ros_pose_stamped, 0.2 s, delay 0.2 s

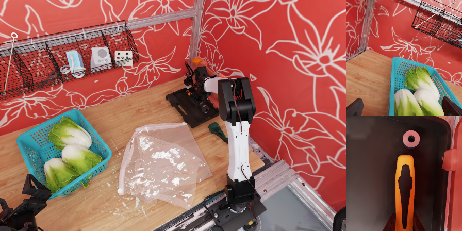R 507 -470 34, 45 -20 -87, 13 -95 28, 21. L 284 293 214, 99 15 -3, 15 -92 36, 94. Camera -88 2 742, 59 -32 -75, -47 -88 1
right_pose: {position: {x: 0.5068, y: -0.4696, z: 0.0336}, orientation: {x: 0.962, y: 0.098, z: 0.223, w: 0.125}}
right_gripper: {position: 0.0208}
left_pose: {position: {x: 0.2837, y: 0.2933, z: 0.2141}, orientation: {x: 0.692, y: 0.183, z: 0.694, w: 0.078}}
left_gripper: {position: 0.0942}

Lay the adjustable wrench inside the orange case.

right_pose: {position: {x: 0.5058, y: -0.4731, z: 0.0239}, orientation: {x: 0.963, y: 0.097, z: 0.214, w: 0.135}}
right_gripper: {position: 0.0000}
left_pose: {position: {x: 0.2837, y: 0.2933, z: 0.2143}, orientation: {x: 0.692, y: 0.183, z: 0.694, w: 0.078}}
